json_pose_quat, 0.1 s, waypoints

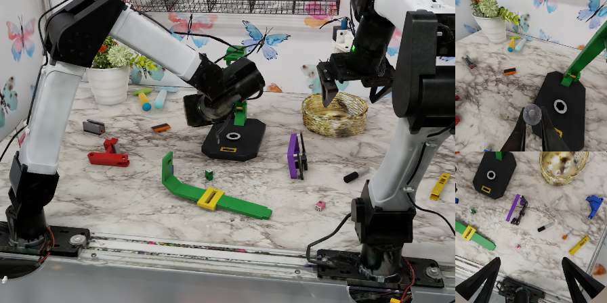R 247 -252 214, 37 14 -92, 35 -94 -1, 93. L 371 56 111, 81 33 -49, 40 -92 4, 19. Camera -722 -154 617, 87 12 -48, 14 -99 0
{"right": {"position": [0.247, -0.252, 0.214], "rotation": [0.039, -0.964, -0.174, -0.199], "gripper": 0.093}, "left": {"position": [0.371, 0.056, 0.111], "rotation": [0.084, -0.844, -0.185, -0.497], "gripper": 0.019}}

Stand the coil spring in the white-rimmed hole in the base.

{"right": {"position": [0.247, -0.251, 0.213], "rotation": [0.042, -0.963, -0.172, -0.202]}, "left": {"position": [0.370, 0.011, 0.090], "rotation": [0.099, -0.850, -0.163, -0.491], "gripper": 0.005}}
